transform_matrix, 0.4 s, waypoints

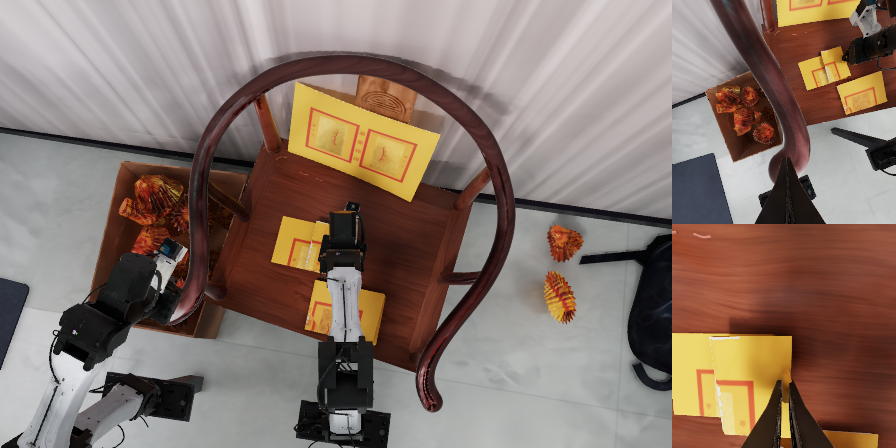R 406 -171 42, 30 4 -95, -8 -99 -6, 9. L 249 140 295, 42 -16 -89, -38 -93 -1, 0. Camera 175 -186 1374, 21 3 -98, 14 -99 0
right matrix: 0.951 -0.081 0.299 0.406 -0.096 -0.995 0.036 -0.171 0.295 -0.062 -0.953 0.042; gripper: 0.009
left matrix: 0.826 -0.375 0.420 0.249 -0.338 -0.927 -0.163 0.140 0.450 -0.007 -0.893 0.295; gripper: 0.000

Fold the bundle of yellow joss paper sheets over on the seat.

right matrix: 0.942 -0.079 0.326 0.413 -0.101 -0.994 0.051 -0.171 0.320 -0.081 -0.944 0.041; gripper: 0.000
left matrix: 0.769 -0.398 0.501 0.248 -0.333 -0.918 -0.217 0.146 0.546 0.000 -0.838 0.320
